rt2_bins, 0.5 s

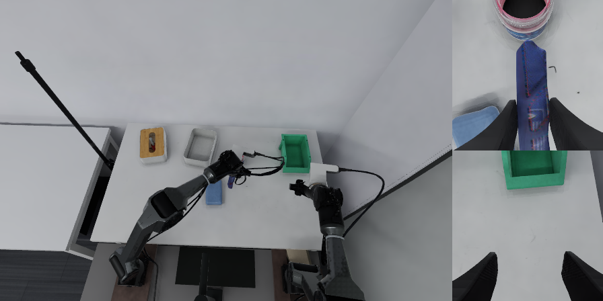R 276 -320 207, 53 -6 -85, -10 -100 1, 51. L 376 -59 101, 31 -7 -95, -24 -97 -1, 26. Camera -87 -33 1006, 53 1 -85, 4 -100 2

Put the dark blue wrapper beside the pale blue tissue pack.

0 128 128 128 128 128 128 109 109 100 81 129 131 116 255
